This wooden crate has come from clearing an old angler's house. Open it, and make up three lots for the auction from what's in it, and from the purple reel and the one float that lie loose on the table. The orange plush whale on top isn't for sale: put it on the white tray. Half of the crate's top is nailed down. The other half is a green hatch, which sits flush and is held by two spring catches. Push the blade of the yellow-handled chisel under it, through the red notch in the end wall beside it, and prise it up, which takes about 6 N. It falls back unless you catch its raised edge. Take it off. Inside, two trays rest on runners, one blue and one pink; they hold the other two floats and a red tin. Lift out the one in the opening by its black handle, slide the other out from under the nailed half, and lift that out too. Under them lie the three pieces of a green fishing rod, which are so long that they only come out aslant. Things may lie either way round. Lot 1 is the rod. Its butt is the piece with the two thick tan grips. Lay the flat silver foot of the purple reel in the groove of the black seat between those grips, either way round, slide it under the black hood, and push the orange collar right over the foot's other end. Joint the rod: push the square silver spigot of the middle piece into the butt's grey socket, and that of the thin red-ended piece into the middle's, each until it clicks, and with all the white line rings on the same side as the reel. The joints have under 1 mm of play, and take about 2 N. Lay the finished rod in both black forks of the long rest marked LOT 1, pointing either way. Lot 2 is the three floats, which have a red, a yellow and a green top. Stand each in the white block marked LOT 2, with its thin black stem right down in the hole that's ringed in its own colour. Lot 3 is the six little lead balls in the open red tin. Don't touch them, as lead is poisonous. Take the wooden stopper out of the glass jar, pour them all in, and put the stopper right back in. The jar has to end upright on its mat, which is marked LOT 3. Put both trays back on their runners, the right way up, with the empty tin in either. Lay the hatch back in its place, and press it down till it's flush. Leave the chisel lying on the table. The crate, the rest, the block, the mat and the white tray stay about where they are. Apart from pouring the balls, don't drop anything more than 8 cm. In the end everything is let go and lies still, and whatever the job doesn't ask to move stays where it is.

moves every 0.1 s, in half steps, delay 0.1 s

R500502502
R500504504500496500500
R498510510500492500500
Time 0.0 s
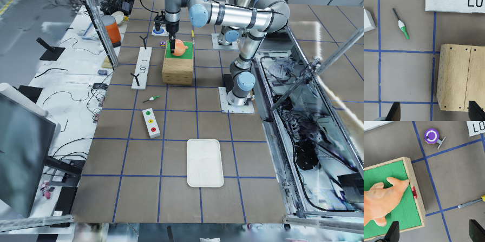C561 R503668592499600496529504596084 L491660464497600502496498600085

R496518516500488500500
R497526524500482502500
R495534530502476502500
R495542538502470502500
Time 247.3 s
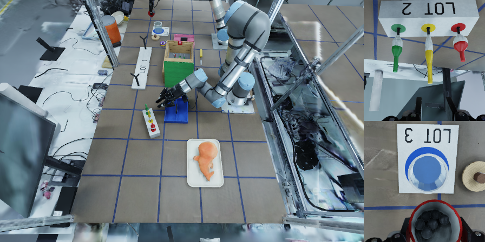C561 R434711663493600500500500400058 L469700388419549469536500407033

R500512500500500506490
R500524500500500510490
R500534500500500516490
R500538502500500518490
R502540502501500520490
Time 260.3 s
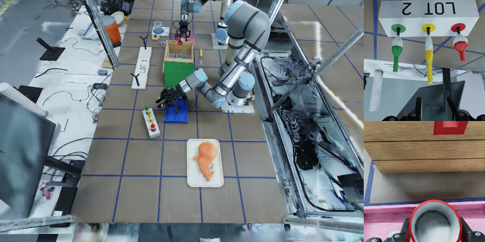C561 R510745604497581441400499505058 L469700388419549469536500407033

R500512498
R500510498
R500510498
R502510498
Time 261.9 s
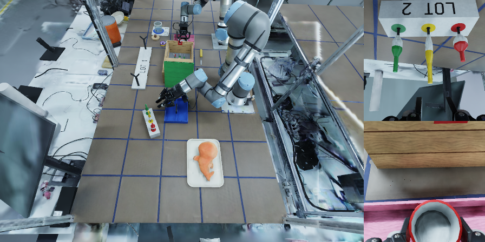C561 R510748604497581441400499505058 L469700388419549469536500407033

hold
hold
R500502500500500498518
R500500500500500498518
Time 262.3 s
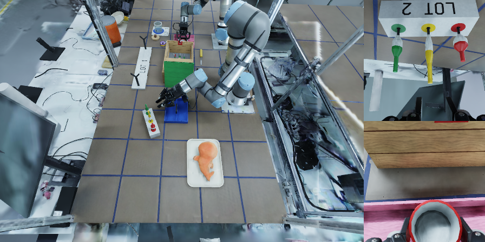C561 R510749604497581441400499505058 L469700388419549469536500407033

R500500500500500500518
R500500500500500500518
R500500500500500500517
hold
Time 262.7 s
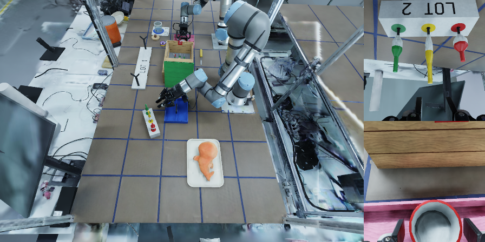C561 R511749604497581441400500505074 L469700388419549469536500407033

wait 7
R498470500
R498442500
R500406500
R500380500
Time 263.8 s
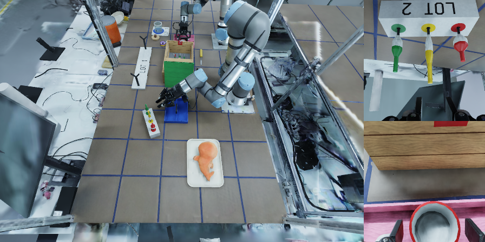C561 R510746604497581441400500505076 L469700388419549469536500407033

R500364500
R500354500
R502358500
R502364500
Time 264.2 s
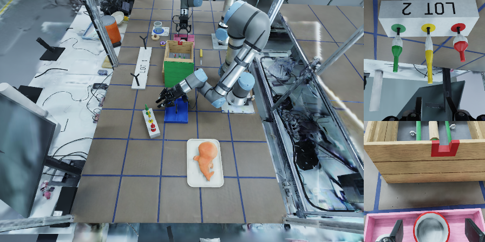C561 R510731604497581441400500505076 L469700388419549469536500407033

R502400500
R502432502
R502462502
R500480502
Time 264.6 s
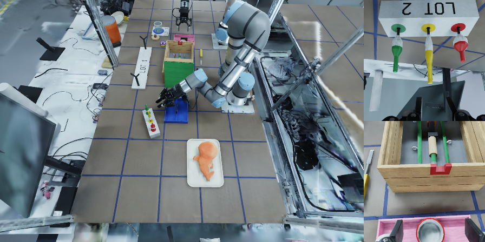C561 R510718604497581441400500505076 L469700388419549469536500407033

R500490502
R500494502
hold
hold
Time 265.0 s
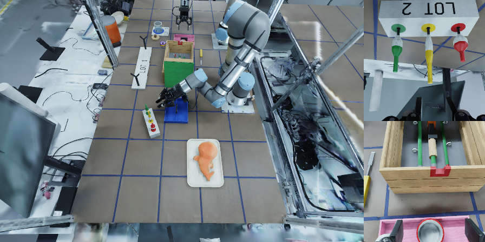C561 R510716604497581441400500505076 L469700388419549469536500407033

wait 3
R492504506502496502500
R467508523510486504500
R427516548522472509500
R380528575534456513500
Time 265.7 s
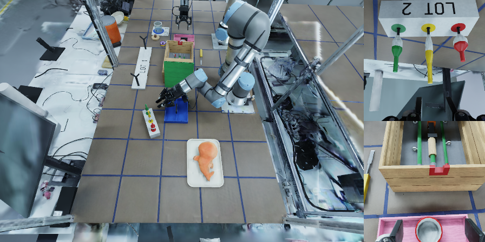C561 R509716605498582442400499503076 L469700388419549469536500407033

R331542599547440519500
R285558612557430521500
R320550587546442517500
R296562585551438519500
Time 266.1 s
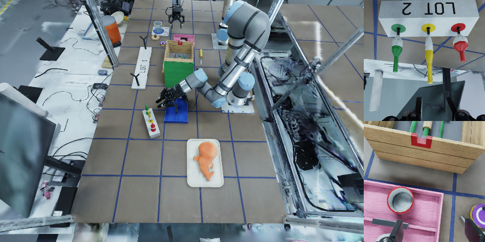C561 R491720616503591458402494480076 L469700388419549469536500407033

R280572576553436519500
R262582570557432519500
R309566549544448515500
R319568537542450513500
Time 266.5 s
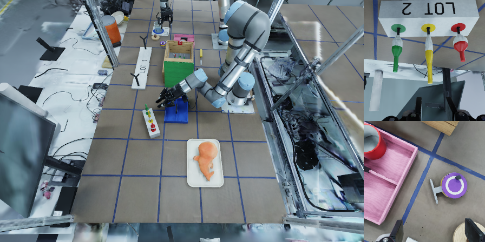C561 R466728626504598479411494454076 L469700388419549469536500407033

R343562524536458511500
R372552515530466509500
R410538508520476507500
R446524503512486504500
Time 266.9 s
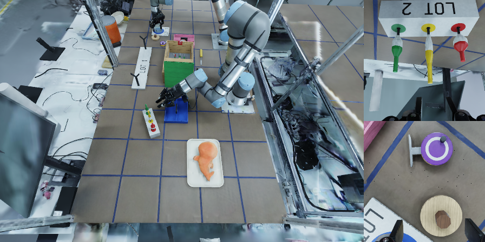C561 R446735631501600496422498438076 L469700388419549469536500407033

R472514501506492502500
R486508498
R494506498
R496504496
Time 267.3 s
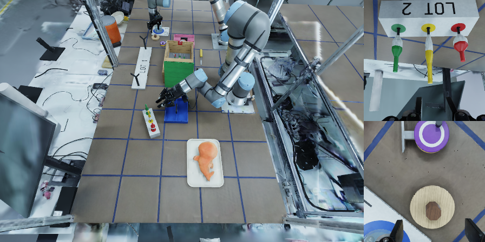C561 R442737631500600500424500434076 L469700388419549469536500407033

R498504496
hold
hold
hold
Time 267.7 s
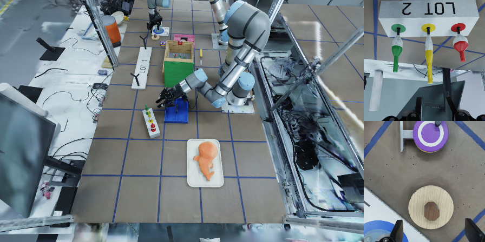C561 R441738631500600500425500434076 L469700388419549469536500407033

hold
hold
R502508500500510500468
R502516500500518500468
R502520500500520500468
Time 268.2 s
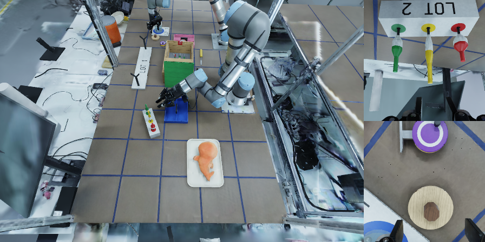C561 R441738631500600500424500435076 L469700388419549469536500407033

R502524500500522500490
R502524500500522500479
R502524500500520500492
R502524500500518500500
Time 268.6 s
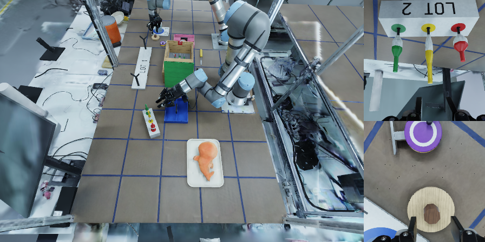C561 R441740631500600500419500442044 L469700388419549469536500407033

R502522500500516500500
R502518500500512500500
R502516500500510500500
R502516500
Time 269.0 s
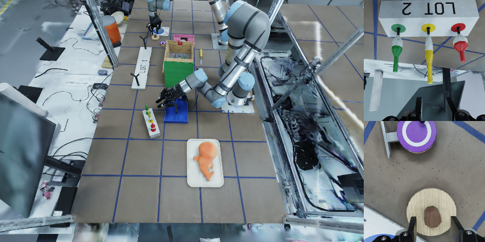C561 R441743631499600500415499448044 L469700388419549469536500407033

R502516500
R502516500
R502514500
R502512500
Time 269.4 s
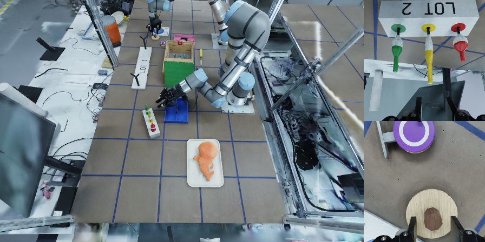C561 R441744631499600500414499450044 L469700388419549469536500407033

R502512500
R502512500
R502510500
R502510500
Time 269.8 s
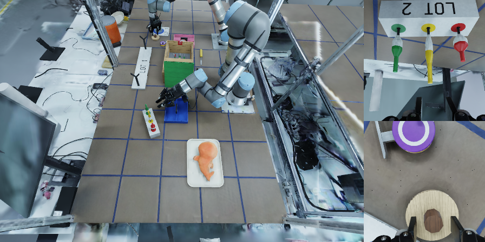C561 R441745631499600500414499450044 L469700388419549469536500407033

R502510500
R502510500
R502510500
R502510500
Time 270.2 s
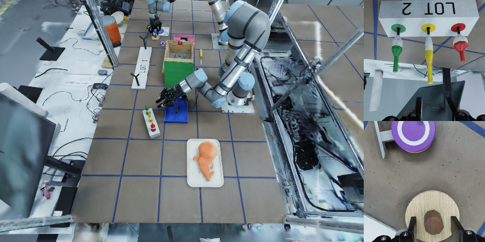C561 R441746631499600500414499450044 L469700388419549469536500407033

R502510500
R502510500
R502508500
R502506500
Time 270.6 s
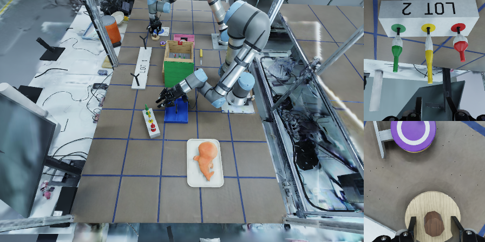C561 R441747631499600500414499450044 L469700388419549469536500407033

R502504500
hold
hold
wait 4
R498500500500500500460
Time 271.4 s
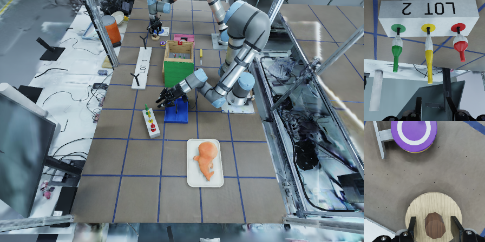C561 R441748631499600500414499450044 L469700388419549469536500407033

R498500500500500500460
R498500500500500500460
hold
R498498500500500500467
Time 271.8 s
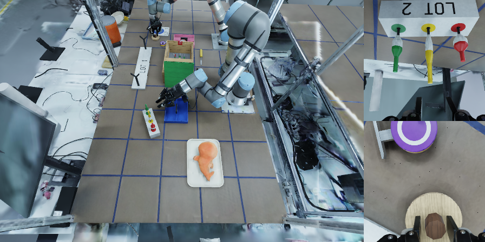C561 R441748631500600500414500450029 L469700388419549469536500407033

R500500500500500500475
R500500500500500500475
R500500500500500500475
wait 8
R500460500
R500422500
R500384500
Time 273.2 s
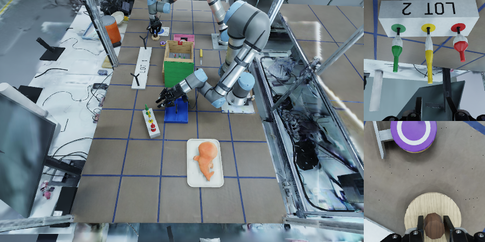C561 R441747631500600500414500450025 L469700388419549469536500407033

R500356500
R500366504
R502380510
R503412520
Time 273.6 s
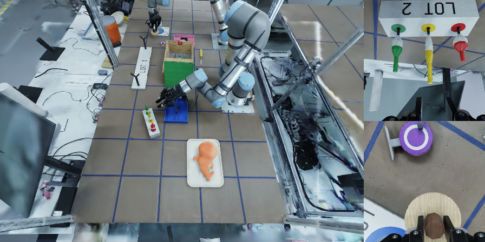C561 R441733630500600500414500450025 L469700388419549469536500407033

R505438532
R505456540
R505472546
R507482548
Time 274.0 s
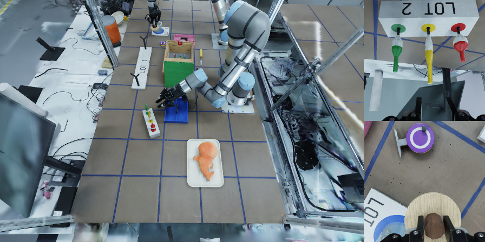C561 R442725633500600500414500450025 L469700388419549469536500407033

R507488550
R507492552
R507494552
R509496552
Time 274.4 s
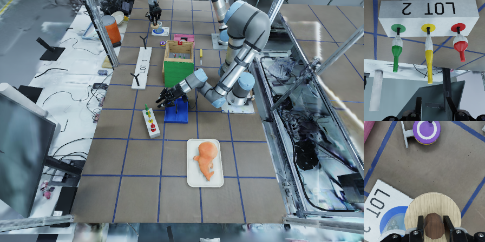C561 R443723639500600500414500450025 L469700388419549469536500407033

R507496540
R507496540
R507496540
R507496544
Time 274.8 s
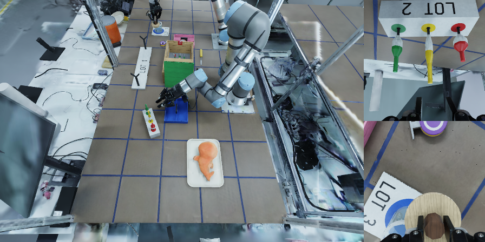C561 R443723644500600500414500450025 L469700388419549469536500407033

R509496548
R509498550
R509498548
R507498546
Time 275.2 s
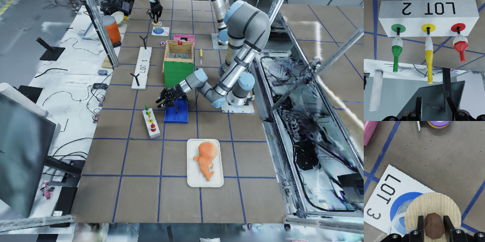C561 R444723650500600500414500450025 L469700388419549469536500407033

R507496544
R505496534
R505496532
R505496530
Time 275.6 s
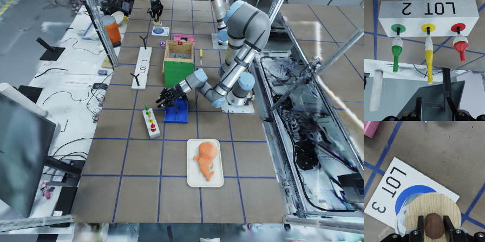C561 R445723654500600500414500450025 L469700388419549469536500407033

R505496528
R505496528
R503496526
R503496524
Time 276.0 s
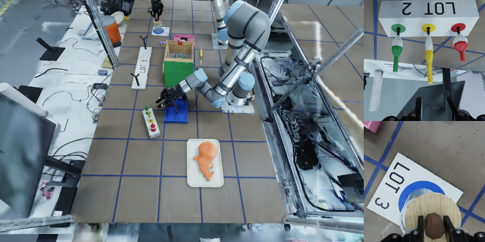C561 R446723658500600500414500450025 L469700388419549469536500407033

R503496520
R502498518
R502500516
R502500516
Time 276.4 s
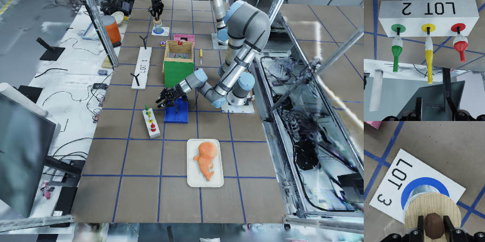C561 R446723660500600500414500450025 L469700388419549469536500407033

R502502516
R500502514
R500502512
R500504508
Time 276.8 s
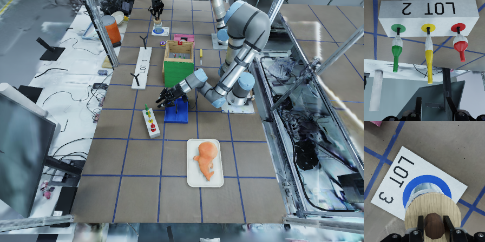C561 R446723661500600500414500450025 L469700388419549469536500407033

R500506506
R500506506
R500508504
R502508504
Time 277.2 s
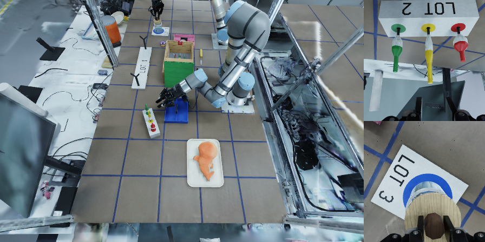C561 R446724662500600500414500450025 L469700388419549469536500407033

R502510502
R502510502
R502510502
R502510502
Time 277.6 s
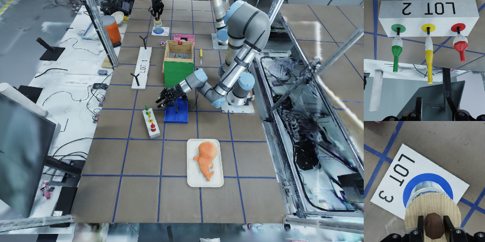C561 R446725663499600500414499450025 L469700388419549469536500407033

R502510502
R502508502
R502506502
R502506502
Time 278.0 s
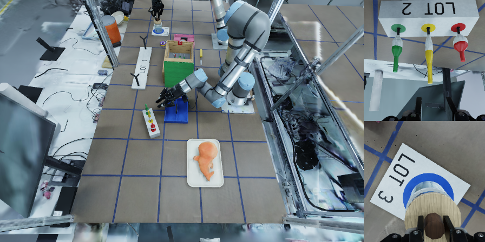C561 R446726663499600500414499450025 L469700388419549469536500407033

R500504502
hold
hold
hold
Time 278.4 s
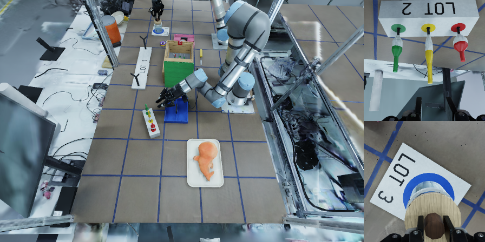C561 R446726663500600500414500450025 L469700388419549469536500407033

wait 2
R500500500
R500502500
hold
R500504500
R500506500
R502508498
R502508498
R502508498
R500508500
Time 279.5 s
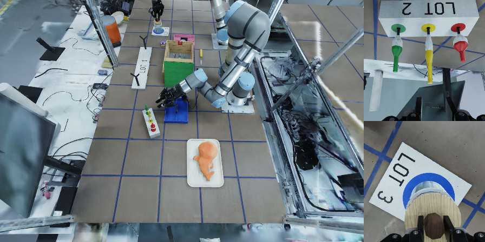C561 R446727663499600500414499450025 L469700388419549469536500407033

R500508500
R500508500
R500506498
R502508498
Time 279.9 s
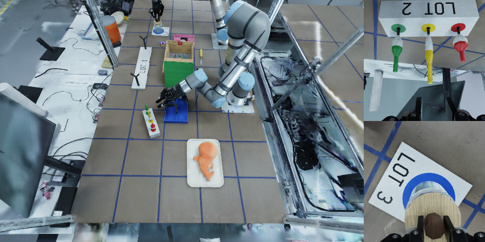C561 R446728663499600500414499450025 L469700388419549469536500407033

R502508498
R502506498
R500508500
R500508500
